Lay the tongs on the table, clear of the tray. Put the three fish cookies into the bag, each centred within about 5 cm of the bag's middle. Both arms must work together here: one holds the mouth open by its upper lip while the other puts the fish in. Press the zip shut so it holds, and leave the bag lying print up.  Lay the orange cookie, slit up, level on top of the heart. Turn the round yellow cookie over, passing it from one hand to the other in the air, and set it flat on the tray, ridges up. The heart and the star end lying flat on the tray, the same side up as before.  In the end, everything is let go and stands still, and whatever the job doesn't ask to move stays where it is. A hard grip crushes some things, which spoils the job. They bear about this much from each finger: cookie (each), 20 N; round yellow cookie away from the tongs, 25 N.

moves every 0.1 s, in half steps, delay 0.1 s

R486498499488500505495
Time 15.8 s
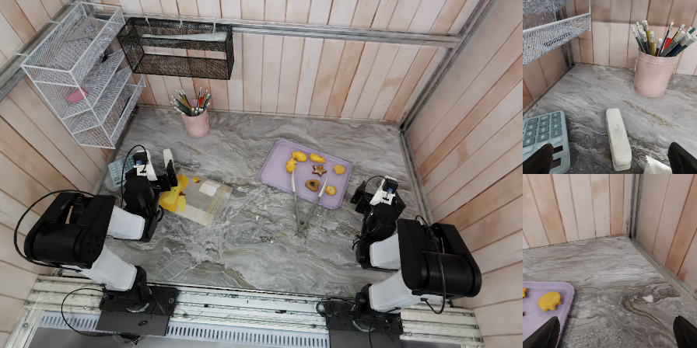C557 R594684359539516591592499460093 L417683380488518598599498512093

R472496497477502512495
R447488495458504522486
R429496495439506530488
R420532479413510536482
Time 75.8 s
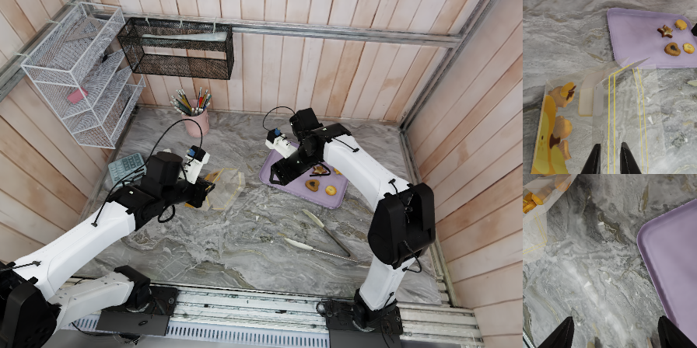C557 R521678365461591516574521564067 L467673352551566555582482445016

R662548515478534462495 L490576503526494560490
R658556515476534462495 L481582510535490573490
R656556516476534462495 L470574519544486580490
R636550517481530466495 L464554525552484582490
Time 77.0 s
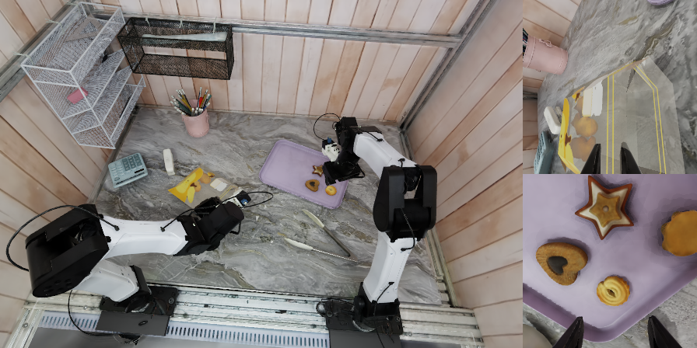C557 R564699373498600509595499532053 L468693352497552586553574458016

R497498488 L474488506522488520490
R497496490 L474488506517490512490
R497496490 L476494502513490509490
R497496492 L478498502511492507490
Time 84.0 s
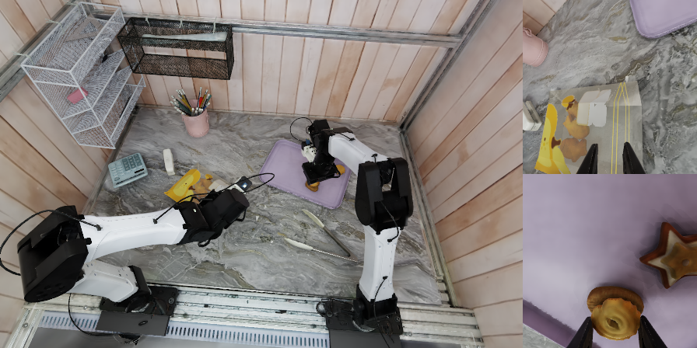C557 R549706378497600508594500533037 L473686352507570571577541452017

R501514494 L466550501417496468494
R501512494498502498514 L484546496429500468495
R500510496498502498511 L499542490441504471500
R500504498500500500506 L512526483460510480500
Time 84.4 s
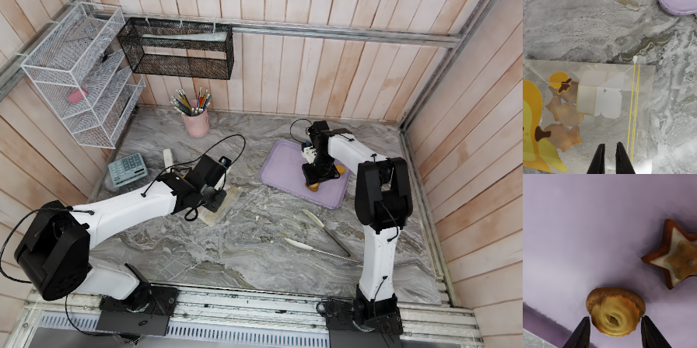C557 R549708377497600507595500532049 L466692355515588544586510450007

L517510484477510488500
R500482500 L517500488487510493500
R500464500 L514496495494508499500
R502440502 L508496499496506500500
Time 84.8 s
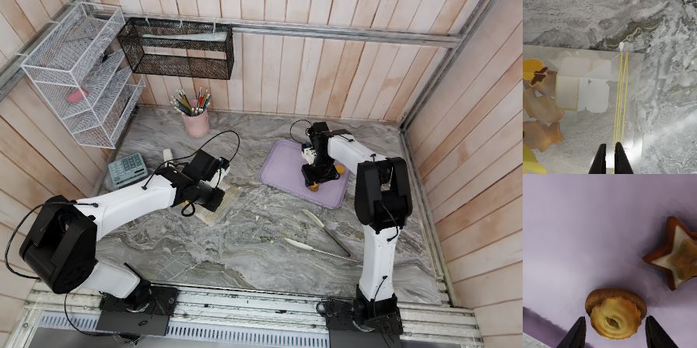C557 R549708376498600506595500532049 L467694353521591535585500448007

R502418504 L506496501498506502500
R511420511504518500500 L504498502
R521430510504538498500
R536444515506566497500
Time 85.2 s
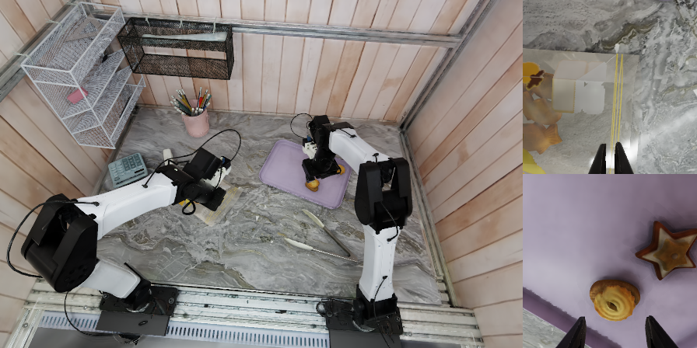C557 R549701378498600507596501527049 L468693353521591534584500446007

R548452522508584495500
R555458527510596495500
R557462529510602495500
R557472529508606495500
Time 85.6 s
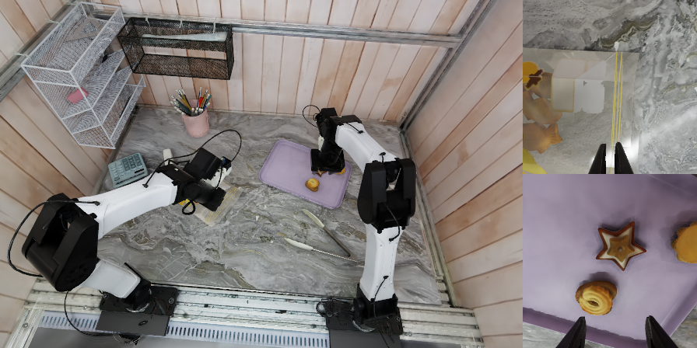C557 R555696382502599510600499491049 L468693353521592534584501446007

R557480527506608495500
R557484525505608493505
R558480523505608493505
R556480521505608493500
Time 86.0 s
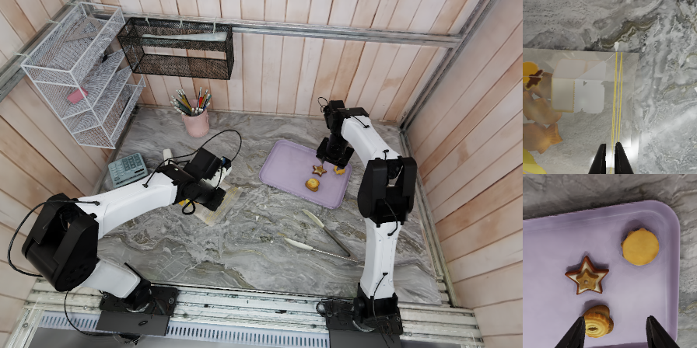C557 R564694388511599511578499437053 L468693353521592534584501446007

R556482517505608493500
R551492509503600494500
R546502502501592494500
R536522497497564494500
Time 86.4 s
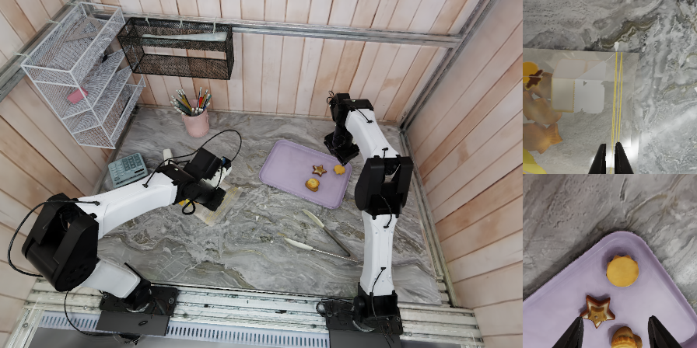C557 R570693393516598509544501410053 L468693353521592534584501446007

R529536493497538494500
R519528492497520494500
R514514495497510494500
R510496503501506494500
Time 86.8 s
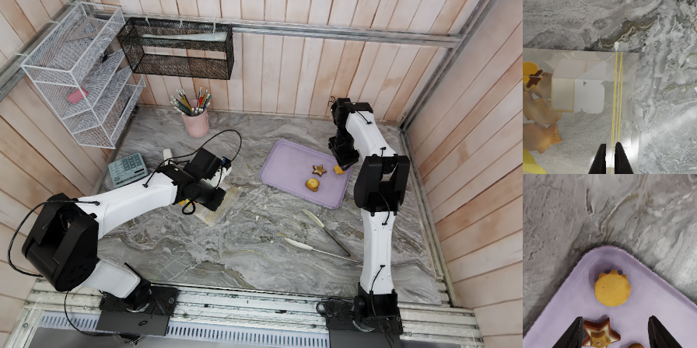C557 R573699392518598503524499403053 L468693353521592534584501446007

R510494503501502494500
R508492503
R508492503
R506492503
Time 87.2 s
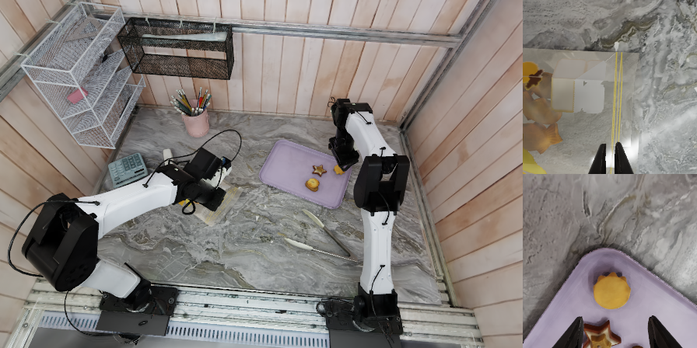C557 R574699392519598503523499403053 L468693353521592534584501446007

R504494502
hold
R502500496
R502502496
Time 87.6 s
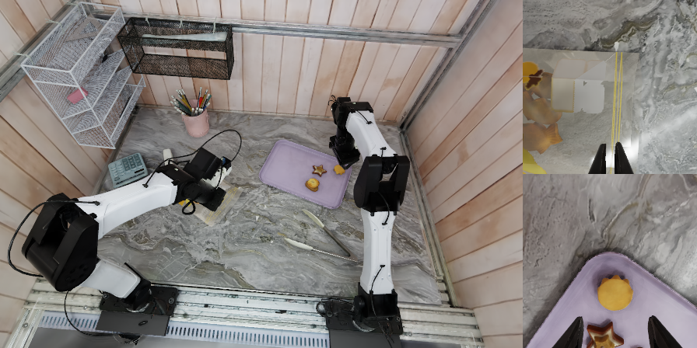C557 R574698393521598504523500403053 L468693353521592534584501446007

R500502496
hold
hold
hold
hold
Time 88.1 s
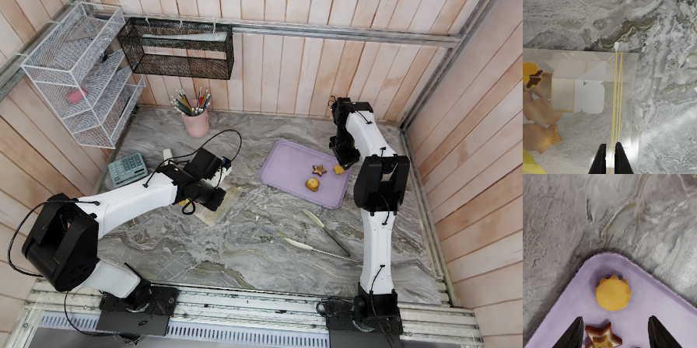C557 R574698392521598504523499403053 L468693353521592534584501446007

hold
R498520502 L504518500500504500500
R496538504 L510536499500508500500
R497556506 L510552499500510500500
R497564506 L505564493498510500500
R499560508 L501564490498508500500
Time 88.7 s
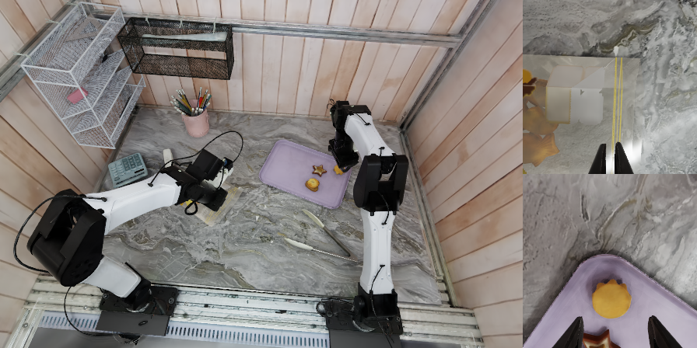C557 R574704392521598502523497403053 L469698355522591534583501444007

R499552510 L501560492500506500500
R499532512506500501495 L499554492
R497518512506500501495 L499548492
R497510510506500501495 L499540492
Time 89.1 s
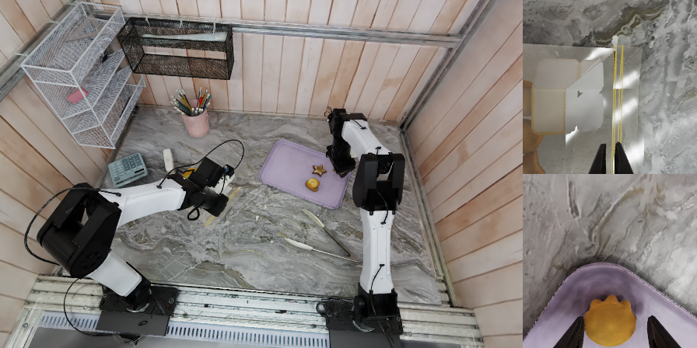C557 R574710392521598502523497403049 L469706355522591535583501444007

R499508506504500502495 L497536490
R498508502502500502495 L495530486
R498504502502500502495 L490530481494504503500
R498504502502500502495 L488530479492504505500
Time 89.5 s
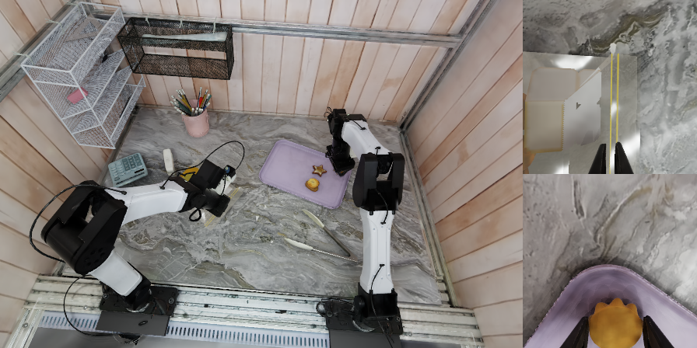C557 R574711393521598503523498403043 L471706356525589537582500443007

R498502502500500502495 L488530477491504507500
R498498500500500502495 L488506477491504507500
R496498500500500502495 L486482477491502507500
R496500500500500502495 L488450477491502507500
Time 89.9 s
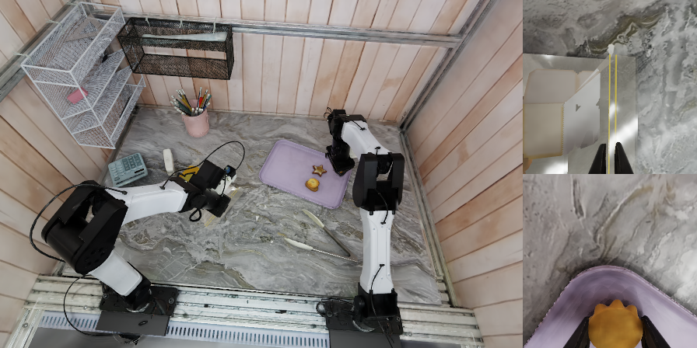C557 R574711393521598503523498403041 L471706356525590536582500443007

R498500500500500502508 L492420479492502505500
R498482502 L521404468
R498464500 L548406451
R498448500 L555430439
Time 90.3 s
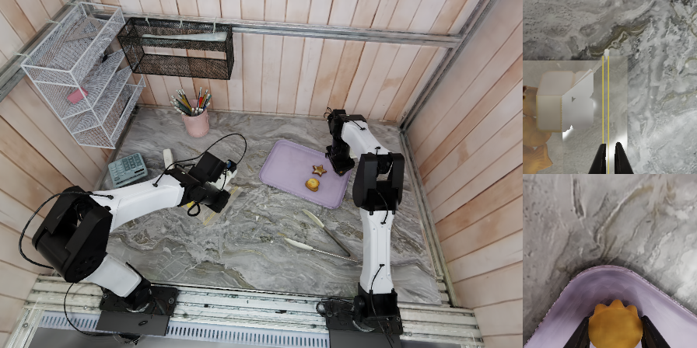C557 R574710393520598504523499403041 L475694353526590534580500440007

R500436498 L543448442494494505500
R502450496 L513468465496490504500
R501466492 L495478484498488504500
R503482488 L484484498500488504500
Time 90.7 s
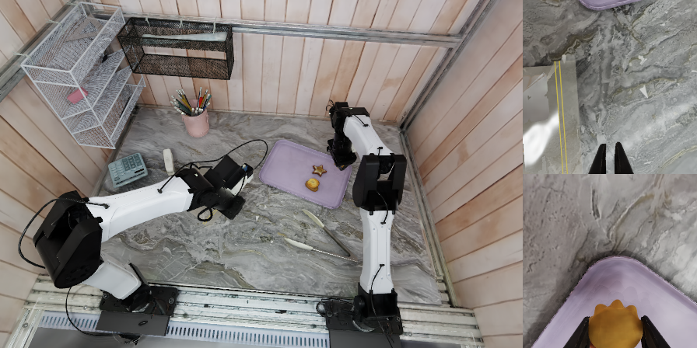C557 R574704395519598505523501403041 L482690345525592531579500438007

R503488488 L486484501502490502500
R503488492 L490482503504494500500
R501488494 L492480505504494498500
R502488496 L496482502
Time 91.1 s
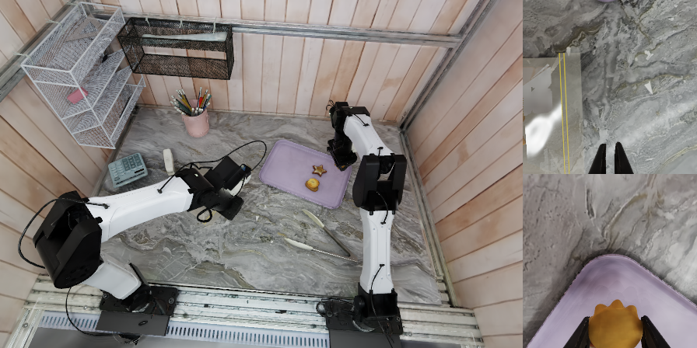C557 R574704393519598503523499403041 L481690345523592531580500440007

R502488500 L498484502
R502490502 L498492502
R502492502
R502496502
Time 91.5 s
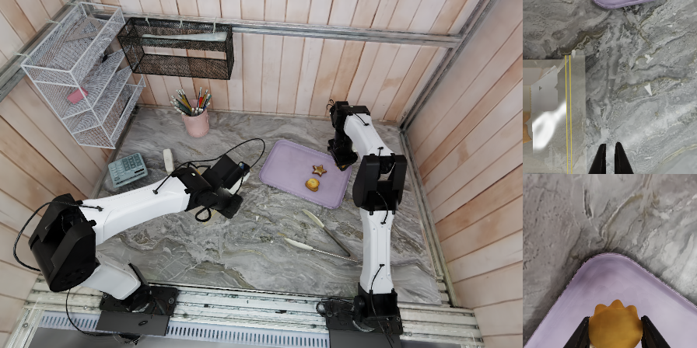C557 R574703393519598503523498403041 L481688345523591533581500441007

R502496502
R502496502
R502496502
R502496502
R502496502
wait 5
R488484499512492501500 L499494508489496493505
R478468496524484504500 L496486516479492486505
R457442492545468508500 L493472531461484473513
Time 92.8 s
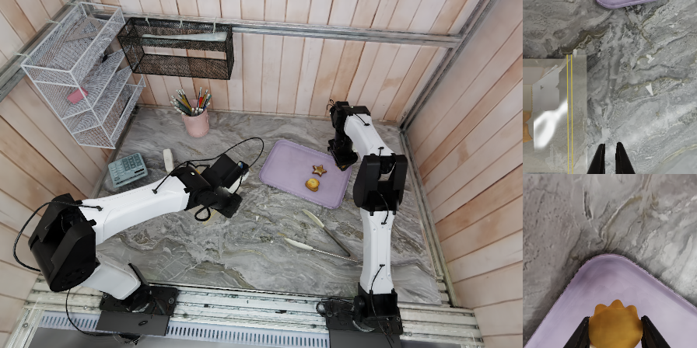C557 R574702392520598504523499403041 L480687346524592532582498443010

R434416504567454510500 L497466536446482463510
R407406515584442514500 L501470532429480454516
R390406526594436517500 L504474522419480449511
R378414529596432519500 L513474511414480444517
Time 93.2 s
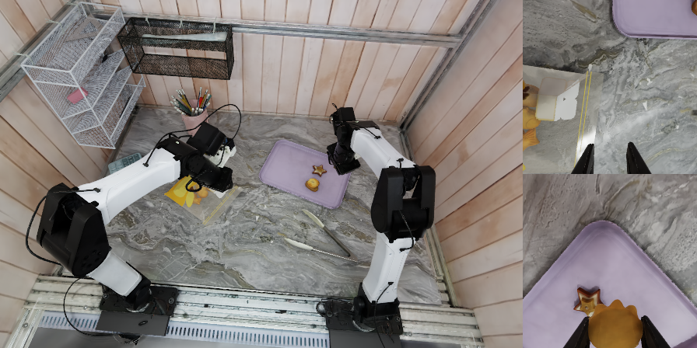C557 R567691383513594531540523411041 L476679358537591519587473459029

R370418528596430519500 L518470504412478442512
R354418524598430519500 L524466504410478440514
R343412517600430519500 L529460507408476438508
R330410506602430519500 L535454513408476436508
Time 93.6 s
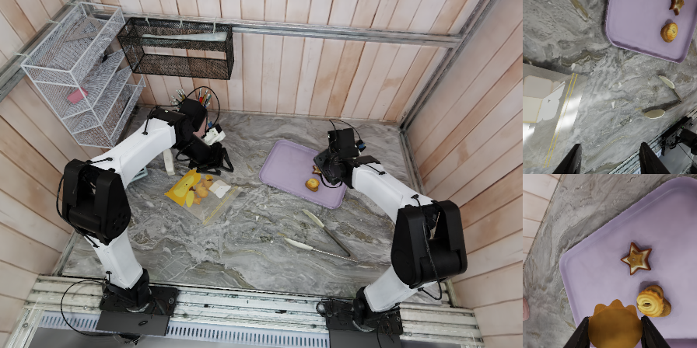C557 R546683380488571569562560449041 L476673368562578493577437491050

R325406498606430520500 L538448517407474434500
R322400488609430522500 L545448514410474436505
R321394481609430524500 L547448514412472438500
R325394474609432524500 L545456508423476447500
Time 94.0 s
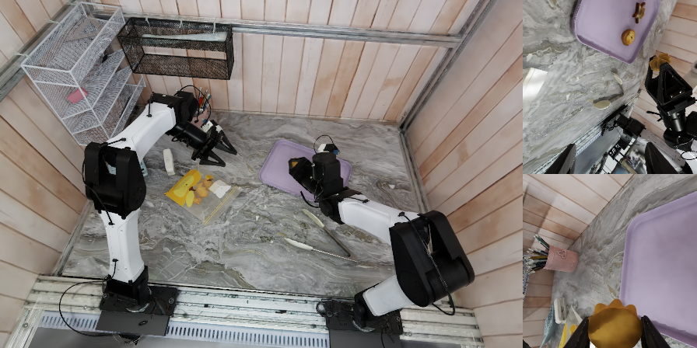C557 R525678377462542582565575492041 L479668374581556481559422522056

R330402464607434522500 L539462508434480456500
R359410457594444521500 L529472505453488468500
R387410454584452520500 L519482506468492477500
R433416466564468516500 L512492503478496484500
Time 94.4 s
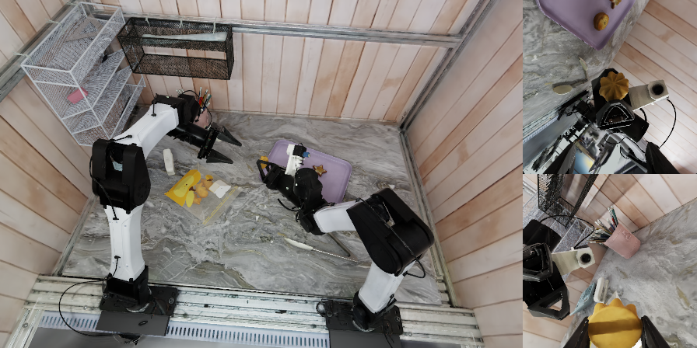C557 R498673373434505575553573542041 L484663375591535478542423548057

R464426475547480514500 L510498503485498487500
R482446480533486509500 L508502501487500489500
R488468481523490506500 L508504501487500491500
R488482483516490502500 L506506499489500493500
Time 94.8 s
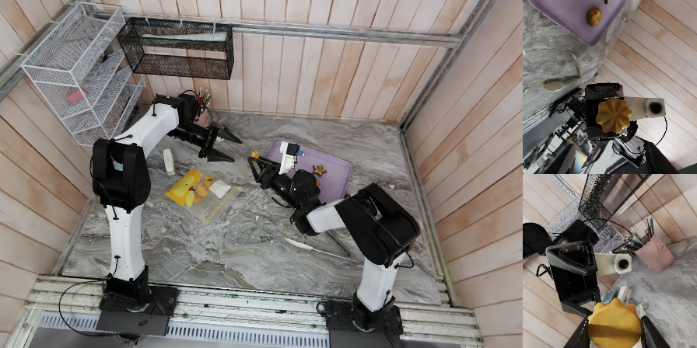C557 R495665372430491571547569555041 L484662376592532477539423550057

R489486485514492501500 L504504498492500497500
R489492487512492501500 L502498496
R491498491508494501500
R495500494
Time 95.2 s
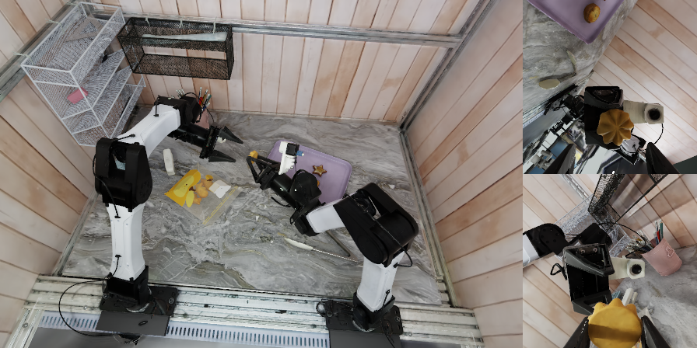C557 R494663371428487568545566560041 L485663376593529477537424553057

hold
hold
hold
hold
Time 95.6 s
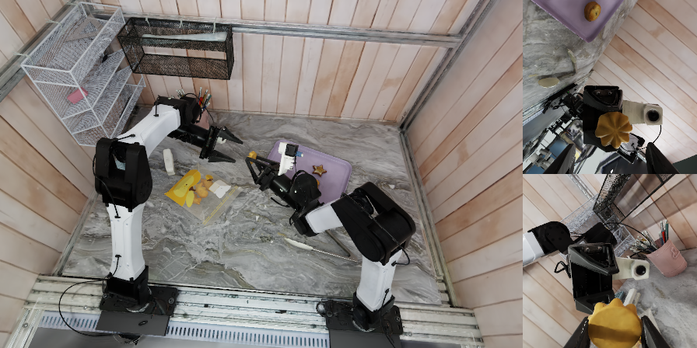C557 R493663370427485567544565562041 L485663375593529476537424554057

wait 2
L515504491
L530504481
L536504475
L541490468
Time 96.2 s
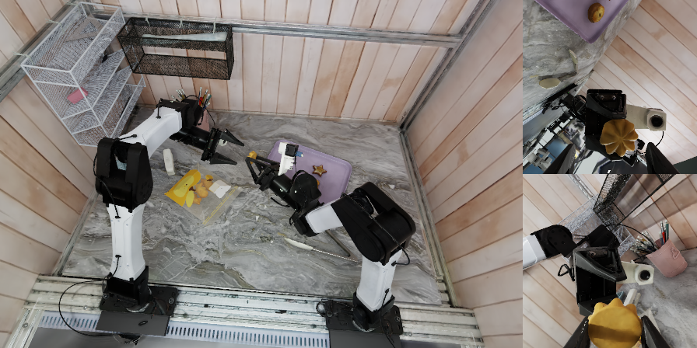C557 R493663370427485567544565562041 L488667373592529475538428558057

L538474476512498497495
L533472483514498497495
L522476494512496497495
L517480492510500499495
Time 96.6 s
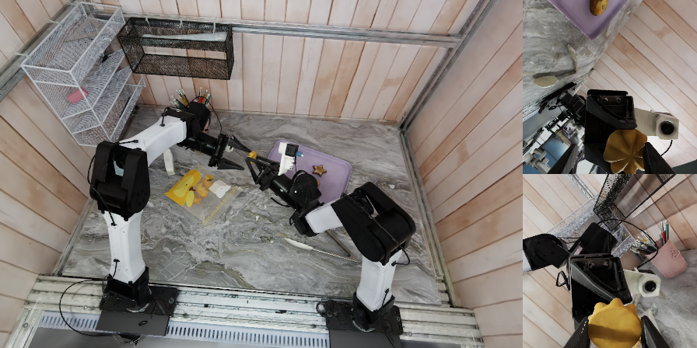C557 R494663371428485567544565562041 L492666371593529476537427557052

L515480491510502499495
R498504498 L513482487510502499495
L511482487510502499495
L511482485508504499495
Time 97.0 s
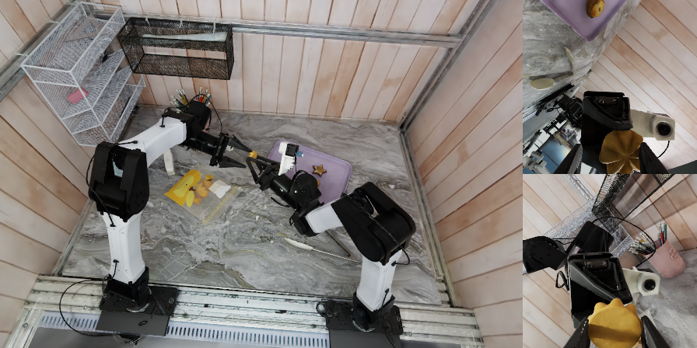C557 R494663371428485567544565562041 L492666372593529478536426557044

L509484485506504499495
L509486485504504498495
L509486485502504498495
L509488485502504496495
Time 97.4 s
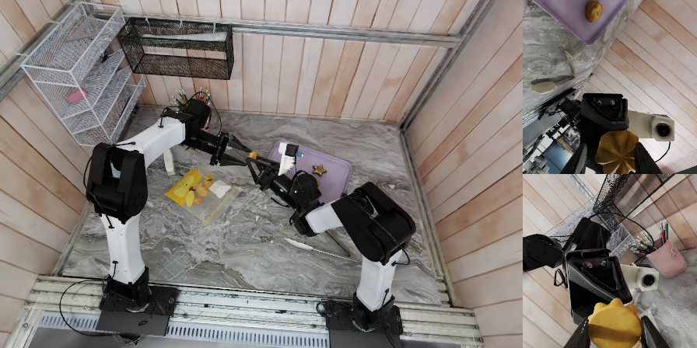C557 R494663370427484567543565563041 L492665372593531480537425554037

R500504502 L509492485498504496495
R500504502 L507496485496504496495
R500504504 L509496487496504496495
R500504504 L507498487494504497500
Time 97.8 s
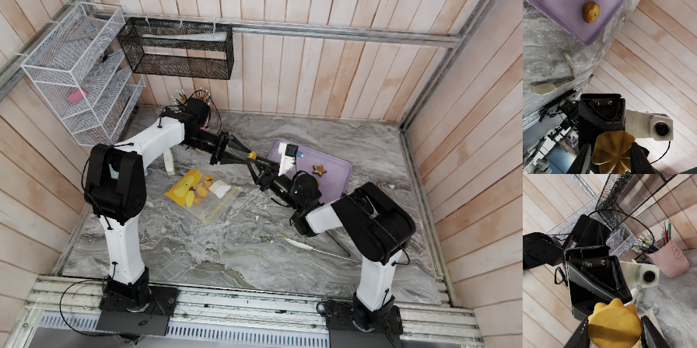C557 R493663370426484566543565563041 L492664372593531480537424553031

R500504504 L507498485494504497500
R500502504 L507498485494504497500
R500502504 L507498485494504497500
R501502506 L507498485494504497500
R501502506 L507498485494504497500
R501502506 L507498485494504497500
R501502506 L507498485494504497500
R500502504 L507498485494504497500
R501502506 L507498485494504497500
R501502506 L507498485494504497500
R501502506 L507498485494504497500
R500502504 L505498487492504497513
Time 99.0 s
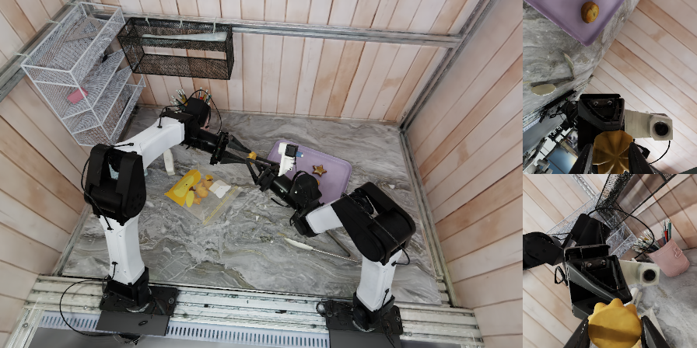C557 R493663370426484566543565563041 L492664372593531480537423552029

R501502506 L501498490492504497513
R500504504 L503498490494504497518
R500504504 L501496494496504496511
R500502504 L504496496498502496506
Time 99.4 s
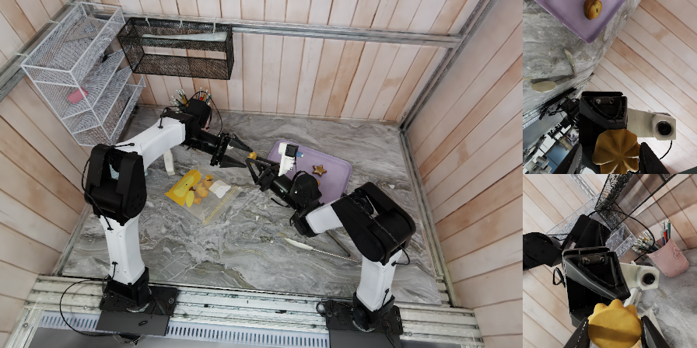C557 R493663370426485566543565563041 L494664370593531478538425554049

R500494504 L495500509
R502488502 L484502524504492500500
R502484502 L480502526502490502500
R502484500 L481504528502490502500
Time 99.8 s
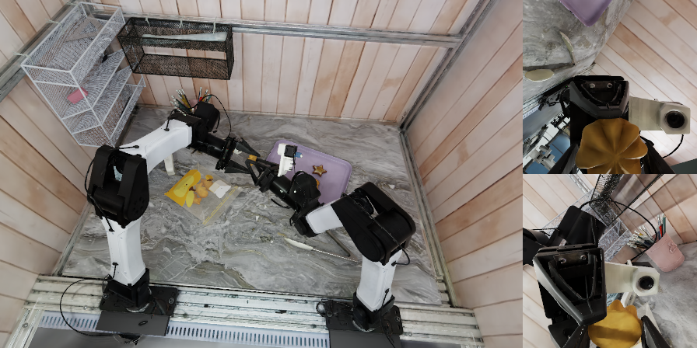C557 R493665370426488567544566561041 L497662364592528472539425553052

R500486500 L479506532502488502500
R500486500 L477508532502488502500
R500486500 L477508534502488502500
R500488500 L477508534504490502495
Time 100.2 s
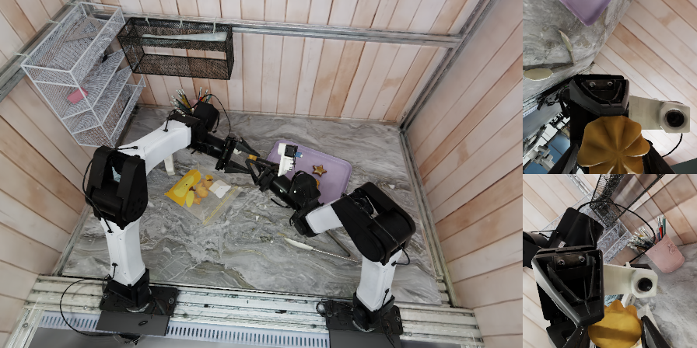C557 R493664370427487567544566561041 L497662364592528472539425554052

R500492500 L477508534504490502495
R500494500 L481510530502492502495
L484510526502492502495
L492510517500496504495
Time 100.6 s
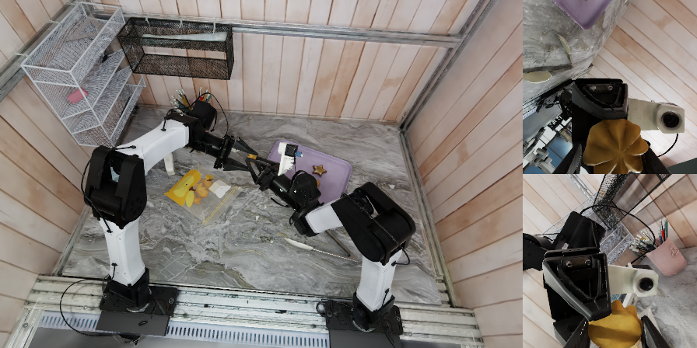C557 R493663370427486567544565562041 L496662366593528475537424554046

L499510508500498504495
L500510504498498504495
L500510504498498504495
L500512504498500504495
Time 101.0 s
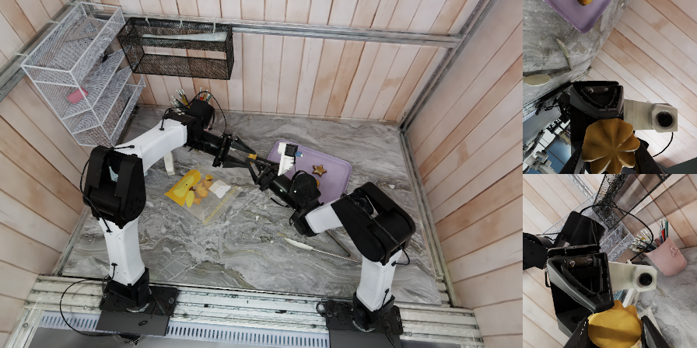C557 R493663370427486567544565562041 L495662368593528476536423553039

L500510504498500504495
L500510502498500504495
L498510502500498504508
L498510502
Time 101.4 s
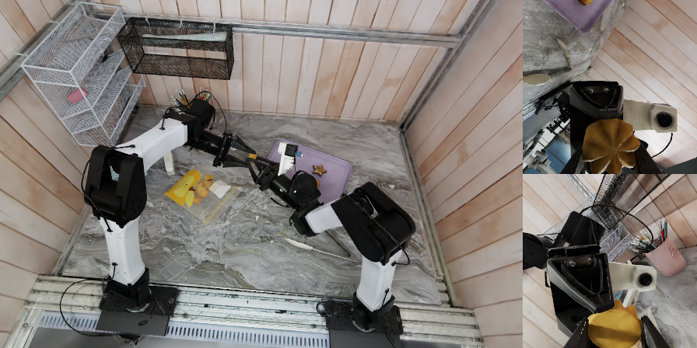C557 R493663371427486567544566561041 L495662368593528476537424554039

L498510502
L498508500
L500508500
L500508500
L500506500
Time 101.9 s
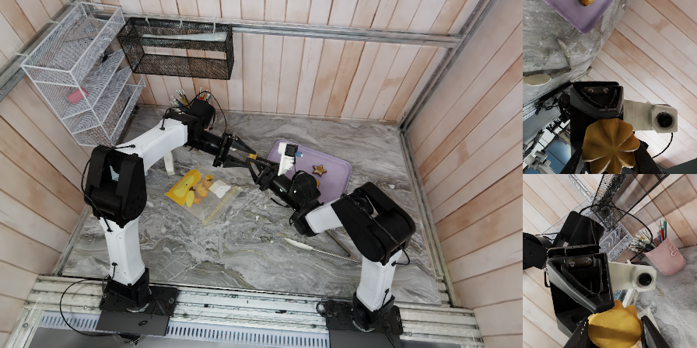C557 R493664371427486567544566561041 L495662368593528476537424554039

R502494498
R502494498
R502492498
R502492498
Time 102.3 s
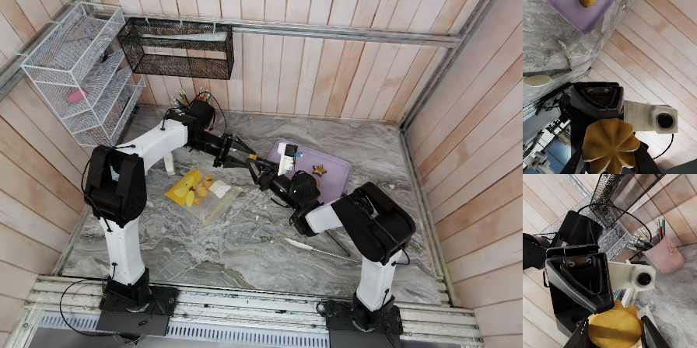C557 R493664371427487567544566561041 L495662368593528476537424554039

R502492498
R502492498
R502492498
R502492498502500502514
R500492498
R500492498502500502508
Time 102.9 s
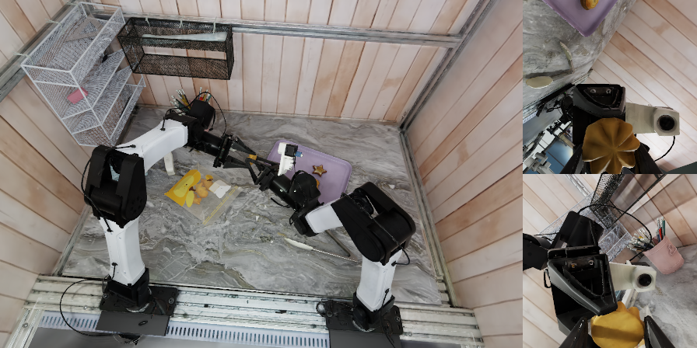C557 R494664371427487567544566561050 L495664368593530477538425554039

L502490496
R515500487 L502488496497502494500
R530502475 L502488496497502494500
R549502461 L502488496499502494500
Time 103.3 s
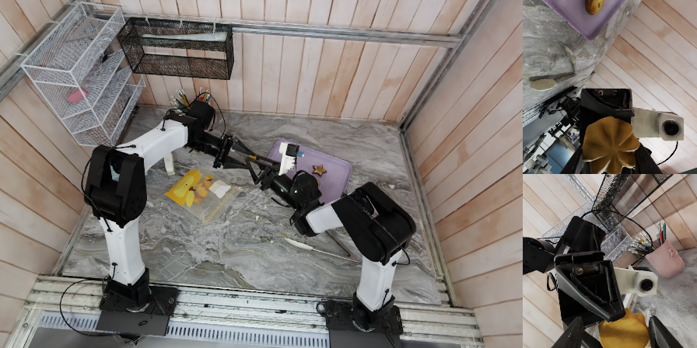C557 R496662370428484568544565562054 L495664368592531477539425554039

R556508455 L502488498499502494500
R572520449482500480500 L506496501512510503500
R581530442469500465500 L513504507525516510500
R596532427457502448500 L520518518549526526500
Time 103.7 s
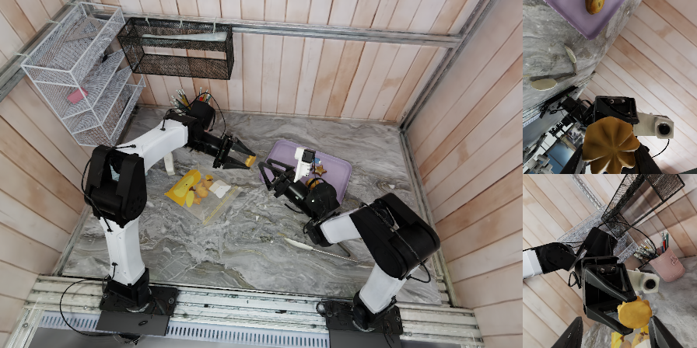C557 R507654360428482567545562565054 L495663369591533477540424550039

R603552418446502435500 L524542522564534538500
R603596416429502426500 L526560518575540549500
R606636414414502418500 L522568516579544555500
R602640414410502422500 L516572519584544558500
